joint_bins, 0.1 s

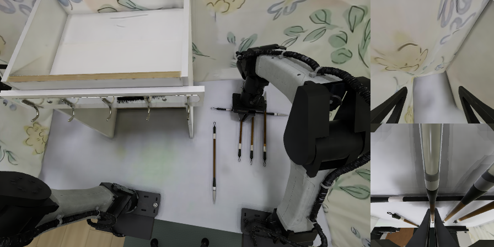R joints 16 129 96 -75 -5 16, 333 -119 19, -32 -1 -95, -1 -100 1, 7. L joints 65 92 96 -61 49 49, 272 510 314, 83 0 -55, 0 -100 0, 94. Camera 89 13 614, 31 12 -94, 15 -99 -7

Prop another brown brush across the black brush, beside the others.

128 126 131 123 128 128 54 128 128 128 128 128 128 255
